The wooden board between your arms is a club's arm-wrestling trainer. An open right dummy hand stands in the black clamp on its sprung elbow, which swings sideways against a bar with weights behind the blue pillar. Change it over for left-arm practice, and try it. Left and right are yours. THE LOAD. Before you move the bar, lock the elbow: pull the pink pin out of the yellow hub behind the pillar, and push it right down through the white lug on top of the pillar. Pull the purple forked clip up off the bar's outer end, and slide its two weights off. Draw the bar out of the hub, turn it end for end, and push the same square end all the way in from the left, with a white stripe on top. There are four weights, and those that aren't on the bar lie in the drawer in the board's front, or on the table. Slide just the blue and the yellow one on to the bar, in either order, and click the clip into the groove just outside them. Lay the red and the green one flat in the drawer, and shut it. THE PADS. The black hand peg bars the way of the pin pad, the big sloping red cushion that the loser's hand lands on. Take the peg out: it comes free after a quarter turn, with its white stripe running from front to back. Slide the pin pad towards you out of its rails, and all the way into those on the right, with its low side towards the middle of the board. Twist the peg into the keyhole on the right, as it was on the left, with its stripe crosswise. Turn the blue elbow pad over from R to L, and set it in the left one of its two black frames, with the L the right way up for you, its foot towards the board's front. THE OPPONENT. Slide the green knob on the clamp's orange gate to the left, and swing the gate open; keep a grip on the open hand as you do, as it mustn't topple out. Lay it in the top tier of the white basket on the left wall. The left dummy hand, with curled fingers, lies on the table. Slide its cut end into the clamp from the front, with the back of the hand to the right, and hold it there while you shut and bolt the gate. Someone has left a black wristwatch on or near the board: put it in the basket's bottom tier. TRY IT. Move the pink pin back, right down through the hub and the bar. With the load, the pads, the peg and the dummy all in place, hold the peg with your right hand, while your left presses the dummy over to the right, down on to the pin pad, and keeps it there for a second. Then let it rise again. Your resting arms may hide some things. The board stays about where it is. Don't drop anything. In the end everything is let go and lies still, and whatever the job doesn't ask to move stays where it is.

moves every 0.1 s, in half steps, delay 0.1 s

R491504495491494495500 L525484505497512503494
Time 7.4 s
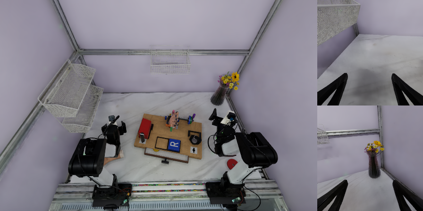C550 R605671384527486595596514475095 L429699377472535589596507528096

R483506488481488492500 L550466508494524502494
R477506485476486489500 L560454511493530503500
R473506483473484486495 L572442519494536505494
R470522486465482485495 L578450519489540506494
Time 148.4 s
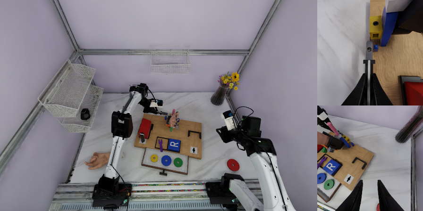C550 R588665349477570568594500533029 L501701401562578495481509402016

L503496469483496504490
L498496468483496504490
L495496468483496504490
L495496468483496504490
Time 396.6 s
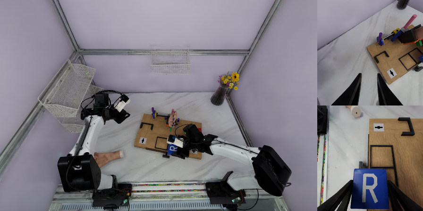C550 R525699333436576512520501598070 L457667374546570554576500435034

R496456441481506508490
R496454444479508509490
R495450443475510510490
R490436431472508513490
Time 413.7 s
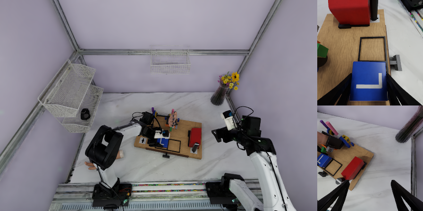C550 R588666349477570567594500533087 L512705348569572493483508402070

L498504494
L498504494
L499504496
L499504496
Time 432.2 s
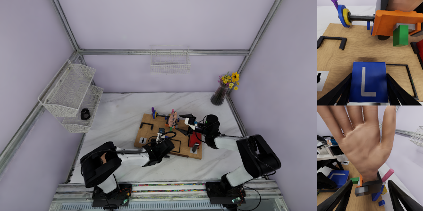C550 R532674365407510536530463588074 L510703349518563576598493483070

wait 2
L500506500
L500512500498502501490
L502516499
L502522499
L503522497
L500522497
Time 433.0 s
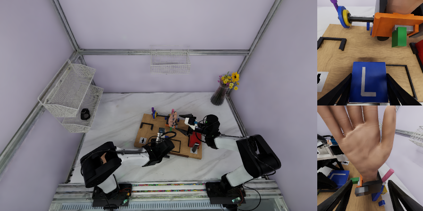C550 R532674365407510536530463588074 L511703350519562576598492482070

L497524497
L497524497
L497524497
L496524495495502504490
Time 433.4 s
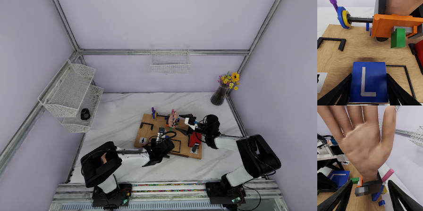C550 R532674365407510536530463588074 L511703350519562576598491482070

L496522495495502504490
L496516495
L498512494
L499508496
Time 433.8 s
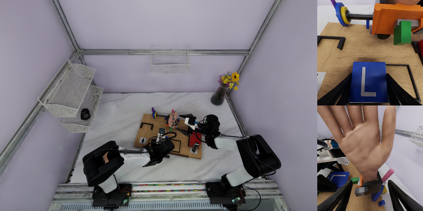C550 R532674365407510536530463588074 L511705350518563576598493482070

L499506496
L499506496
L499506496
L501506494
L499506496
L499506496
L499506496
L499506496
L499506496
L497506497
L496506495
L492506493
L490508490
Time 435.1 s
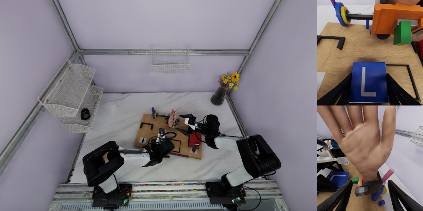C550 R532674365407510536530463588074 L511705350519562576598492482070

L487508487
L484508487
L481510487
L483510488497498505490
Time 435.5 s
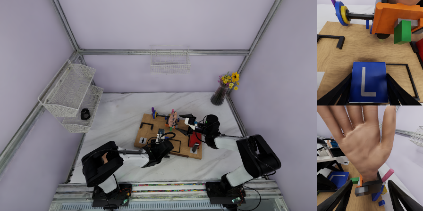C550 R532674365407510536530463588074 L511705349521562576598490481070

L484508490497498505490
L482510491497498505490
L484510490497498505490
L484510493497498505490
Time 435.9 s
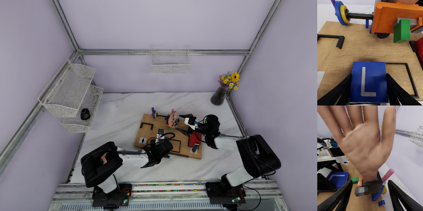C550 R532674365407510536530463588074 L511705349522562576598490481070

L484510493498496507490
L485508494498498507490
L488508494498498507490
L489506496498496504490
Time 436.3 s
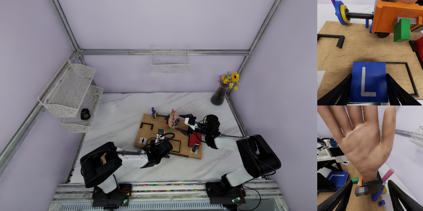C550 R532674365407510536530463588074 L510705348522562575598490480070

L490506498
L492506499
L492506499
L493506498
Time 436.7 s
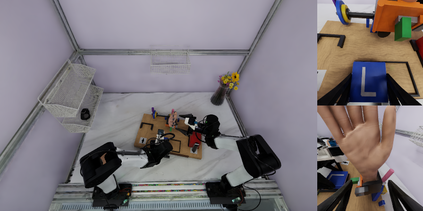C550 R532674365407510536530463588074 L510705348521562575598490481070

L493506498
L494506499
L494506499
L494506499
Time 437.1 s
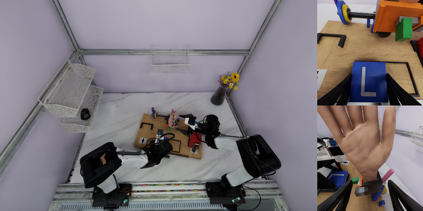C550 R532674365407510536530463588074 L510705348521562576598490482070

L494506499
L496504498
L496504498
L496504498
L496504498
L496504498
L496504498
L496504498
L496504498498502504519
L496504498498500504519
L496504498498502504517
L514482511507500492500
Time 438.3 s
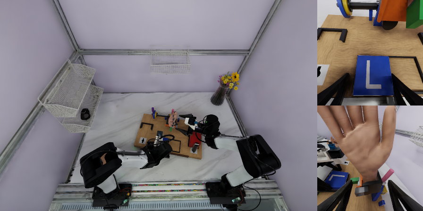C550 R532674365407510536530463588074 L507709346517566573598495481088

L518476516508500491500
L518478516508500491500
L514460504508500491500
L509444492507500492500
L506428482508500494500
L506416479508498491500
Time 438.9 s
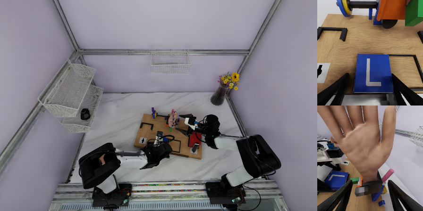C550 R532674365407510536530463588074 L507707344517567572598495481088

L507430489510496490500
L510446502510494490500
L516456510510494487500
L526454513510496481500
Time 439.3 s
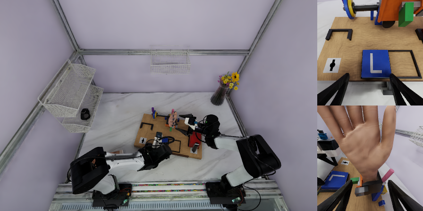C550 R532674365407510536530463588074 L504704340514569571598500480088

L533450515511498478500
L537450517512498477500
L534452516512498477500
L526464513509498482500
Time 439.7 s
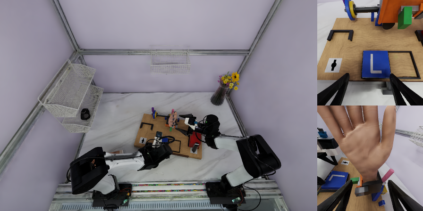C550 R532674365407510536530463588074 L505701341515568572598498481088

L515478509507500489500
L508490504503500495500
hold
hold
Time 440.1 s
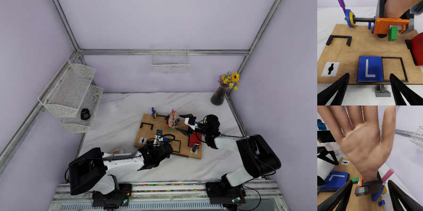C550 R532674365407510536530463588074 L507698343519564575598493482088

hold
L499504498
L497504500
L499504498
L499504498
L497504500
L499504498
L499504498
L480496498514500499488
L463490496530500496488
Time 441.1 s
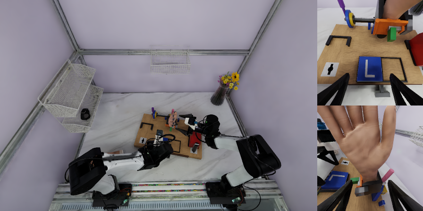C550 R532674365407510536530463588074 L508697343519563575598492482085

L463484502543498496481
L479472515550498495487
L510460531556496493481
L527458537559496491487
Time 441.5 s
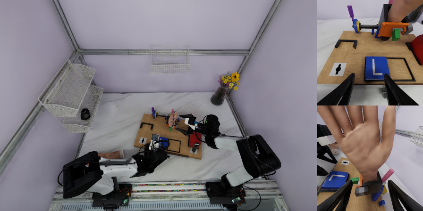C550 R532674365407510536530463588074 L502697342520548585598494480061

L552460545558496492482
L561458546554496490488
L554450538544498488494
L553442534537498483488
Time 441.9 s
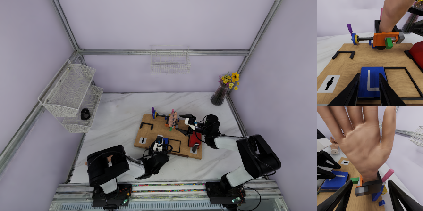C550 R532674365407510536530463588074 L508697348519527594598501480040

L548444528532500482488
L545462523525500490493
L535480518519502495500
L530486514516502497500
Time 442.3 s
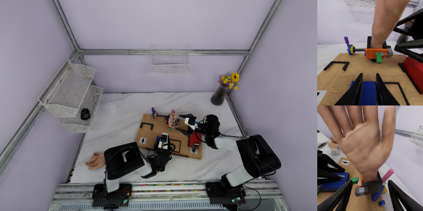C550 R532674365407510536530463588074 L515691352519511597598497481029

L524490511512502498500
L522494511510502500500
L522496511508502501500
L522500511508502504500
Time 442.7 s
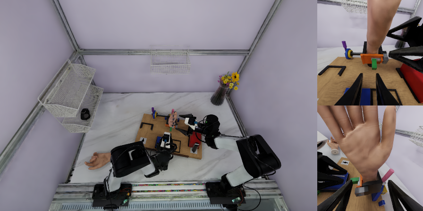C550 R532674365407510536530463588074 L519689354519505598598495481029

L520504509508502504500
L515506506505502503500
L509508505
L507506502
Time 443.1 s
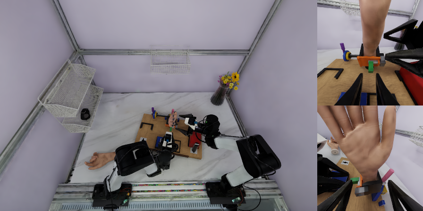C550 R532674365407510536530463588074 L521688355519502598598496481029

L507508502
L507510502
L507510502499504506500
L507510502
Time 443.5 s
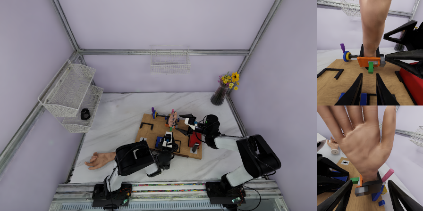C550 R532674365407510536530463588074 L521688355519501598598496481029

L506508501
L506506501
L504504499
L504502499
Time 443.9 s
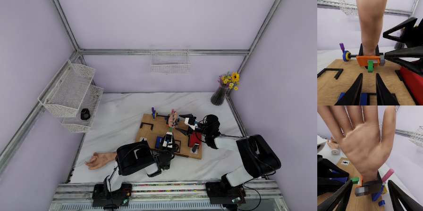C550 R532674365407510536530463588074 L521689355519502598598497481029

hold
hold
hold
hold
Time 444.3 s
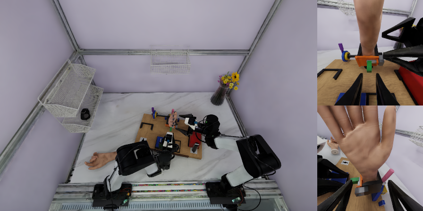C550 R532674365407510536530463588074 L522689355520502598598497480029

R484500505501498502500 L502502512
R470500511 L502500522
R463502515501498504500 L501500527
R464500519 L500502526500498500500
R475496517 L500504518
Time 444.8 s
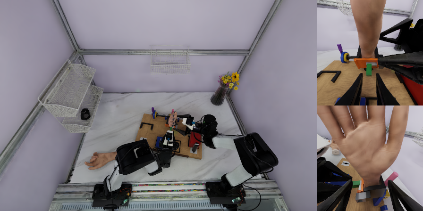C550 R529675365407510534529463588074 L522689357520502598598497480029

R480492516 L501504514
R480492516 L500504513
R478496518 L500502516
R477500516500500503500 L500502516
